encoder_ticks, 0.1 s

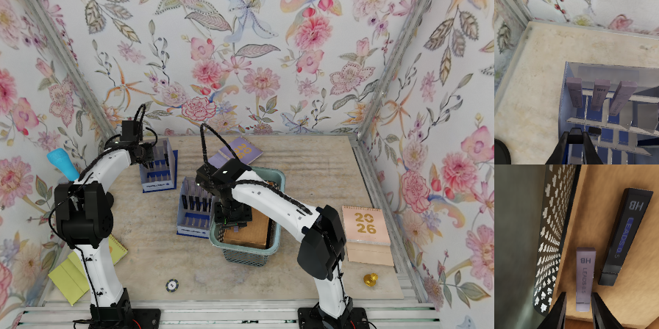R joints 52 112 110 -88 -1 47, 227 -18 163, -2 0 -100, 8 -100 0, 24. L joints 1 119 98 -31 -14 -7, 542 351 127, 60 24 -77, 25 -96 -11, 13. Camera -123 -61 884, 63 0 -78, 0 -100 -1
2634,3326,3295,1046,2041,2581,24,2060,3397,3160,1693,1894,1966,13

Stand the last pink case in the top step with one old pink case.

2633,3316,3289,1047,2043,2580,24,2060,3421,3161,1683,1903,1960,8
